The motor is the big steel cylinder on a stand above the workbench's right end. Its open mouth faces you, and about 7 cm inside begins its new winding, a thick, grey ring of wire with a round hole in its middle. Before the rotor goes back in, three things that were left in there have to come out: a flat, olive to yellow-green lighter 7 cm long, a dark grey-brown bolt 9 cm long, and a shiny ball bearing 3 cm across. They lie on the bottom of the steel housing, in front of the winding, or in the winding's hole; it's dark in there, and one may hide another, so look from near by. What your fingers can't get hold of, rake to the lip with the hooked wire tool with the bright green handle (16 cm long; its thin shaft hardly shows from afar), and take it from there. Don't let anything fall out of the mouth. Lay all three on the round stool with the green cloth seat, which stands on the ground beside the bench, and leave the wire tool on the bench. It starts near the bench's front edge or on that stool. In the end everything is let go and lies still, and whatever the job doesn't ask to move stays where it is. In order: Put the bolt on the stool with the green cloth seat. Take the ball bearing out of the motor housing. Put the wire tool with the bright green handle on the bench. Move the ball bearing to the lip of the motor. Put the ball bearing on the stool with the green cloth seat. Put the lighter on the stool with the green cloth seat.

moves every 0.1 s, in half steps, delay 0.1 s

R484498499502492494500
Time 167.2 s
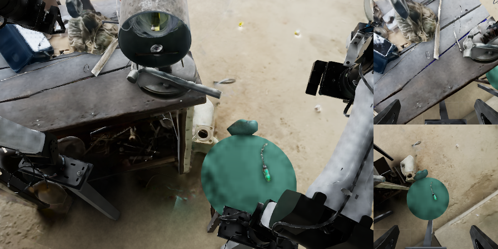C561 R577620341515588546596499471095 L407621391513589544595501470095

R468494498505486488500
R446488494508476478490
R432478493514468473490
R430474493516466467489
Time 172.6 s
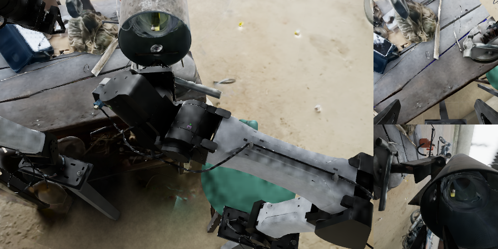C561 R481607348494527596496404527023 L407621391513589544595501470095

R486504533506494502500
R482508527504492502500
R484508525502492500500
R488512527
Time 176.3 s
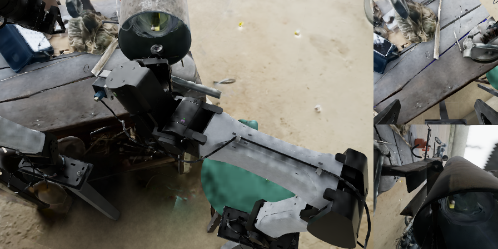C561 R479608353492524597493403523005 L407621391513589544595501470095

R512476473501502508496
R514476479501502508496
R513474485501502508496
R515476489501502508496
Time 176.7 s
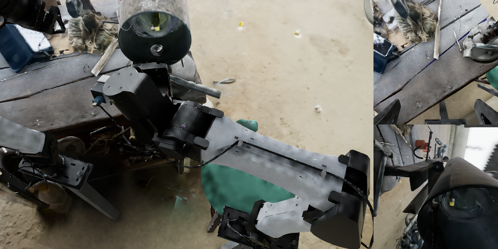C561 R479608351492524597493403523005 L407621391513589544595501470095

R513476491501502508496
R513476491501502508496
R513476491501502508496
R511476493501502508496
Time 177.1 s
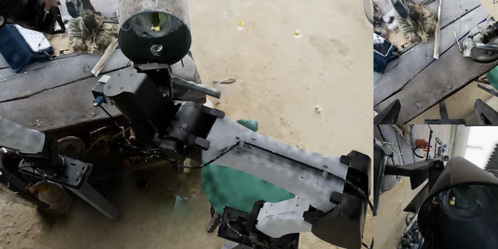C561 R479607350492524597494403524005 L407621391513589544595501470095

R506480494502500506496
R502490498
hold
hold
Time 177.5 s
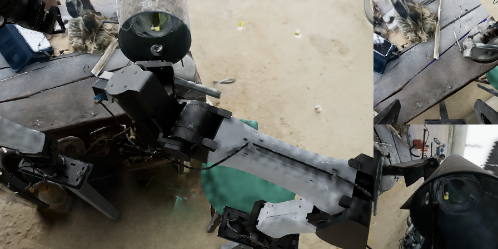C561 R481604349492523597497403523005 L407621391513589544595501470095

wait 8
R510512477 L509498487504508502500
R519524451 L520494473508518507500
R536550446494498494496 L527492460511524509494
R555570460491500487496 L529484454515530511494
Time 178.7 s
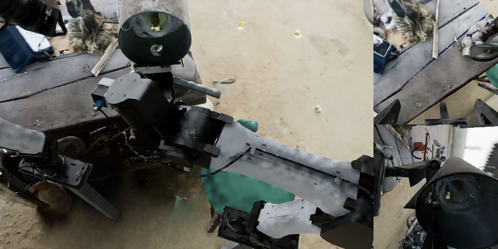C561 R481606343488523596496403523005 L410621388515588544593502464092

R562584476487502483496 L527484454517530511500
R547572487489502483496 L518490469513522511500
R541576493487500483496 L518494471511522511495
R540582495485498483496 L518494471513522513495
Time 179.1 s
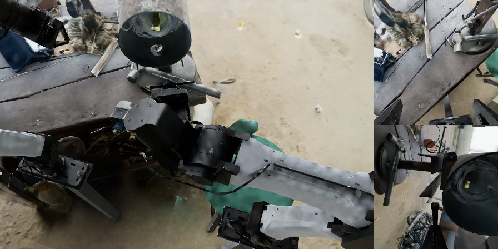C561 R488615340490528595490404527005 L414619381518586548588508452088

R546596495483496481496 L523492463515526513500
R536580495485496483496 L516490469513520511500
R534580494483494483496 L514488471513520511495
R534584494483494483496 L516492469513522511495
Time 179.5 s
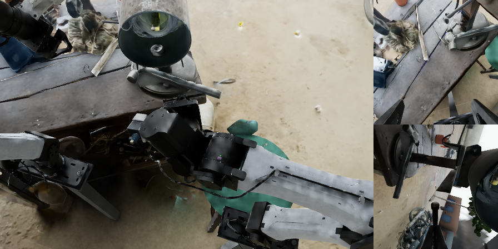C561 R494626340491535593484407533005 L418617375521583551580515443083

R545598493479494479496 L523494463513526513500
R536580495483494481496 L514494469511520511500
R534578494483492483496 L514492471513518511495
R537584493481492483496 L514494469513518513495
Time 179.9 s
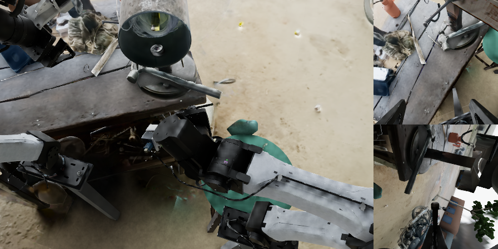C561 R501639339494544590476412541005 L423616369525581553569523432078

R541596491479494483496 L521496463513522515500
R531578492483494485496 L510496473511514511500
R529578492481494487496 L506498474511510513495
R533580492481496487496 L508498472511510513495
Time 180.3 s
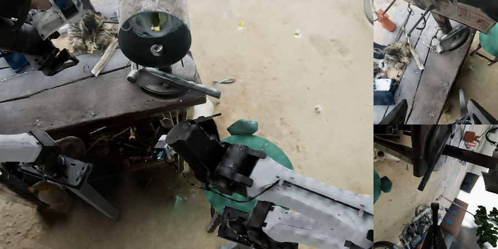C561 R506649338496551586470417548005 L427615365528579555559530426075

R541592493479496486496 L514496467513516515500
R531578492483496489496 L504496478511508513500
R531578492481496491496 L501494482513506513495
R531578492480496493496 L505492480515506513495
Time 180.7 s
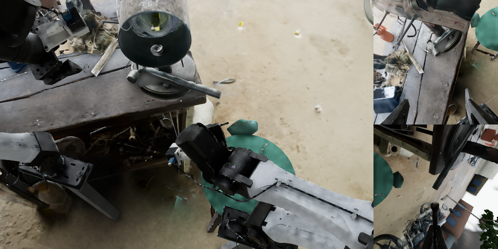C561 R513661338500559580466424556005 L432614358532577555546539420070

R539590491479498490496 L516490477517512513500
R531576490481498491496 L509488487515506511500
R527576490480498493496 L507486492515504511500
R529582490478500494496 L511484491517506511500
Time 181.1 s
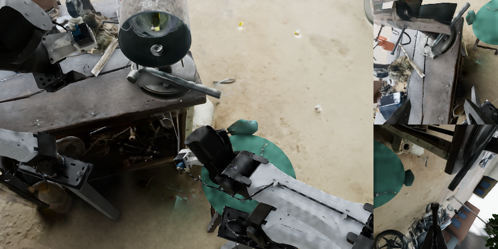C561 R518672338504566575466431563005 L437614354533576556534546418069

R541598489474502492496 L517482483519510513500
R533582486478500492496 L511486491517506511500
R529578488480500497496 L510484495519504511493
R529580490480500499496 L512484497521506512493
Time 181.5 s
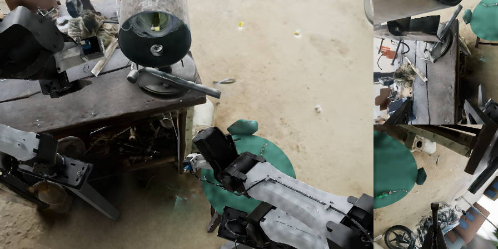C561 R524683337509573568467438571005 L442613350534574558523553419064

R537594487476502498496 L519480491523512514500
R531578486478500498496 L514484495519508511500
R527574486480500501496 L514484497521508512500
R527576490480504505496 L516482497521510512500
